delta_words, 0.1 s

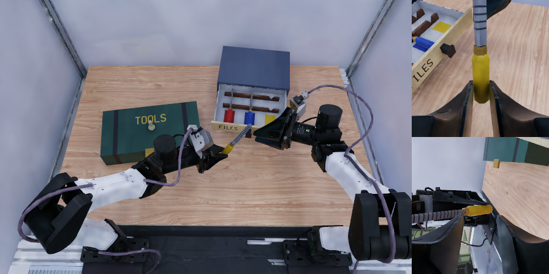R 150 754 465, -90 18 41, 26 95 16, 41. L 39 784 423, 93 9 35, 35 2 -94, 18. Camera 974, -1 85 52, 100 1 0

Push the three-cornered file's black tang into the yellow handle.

R left 12 up 13 away 22 tipaway 4 cw 9 tipleft 4 close 1 L right 4 up 12 near 3 tipnear 24 ccw 1 tipright 12 close 18
